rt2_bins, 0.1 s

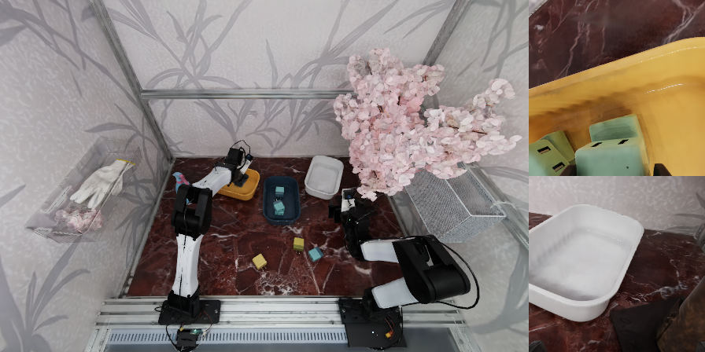R 378 -278 118, 95 -11 -28, -6 -98 20, 93. L 550 176 69, 56 -4 -83, -49 -82 -29, 45. Camera -113 56 879, 64 0 -77, 0 -100 0

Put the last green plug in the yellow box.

0 128 128 128 128 128 128 0 128 128 129 128 128 128 179
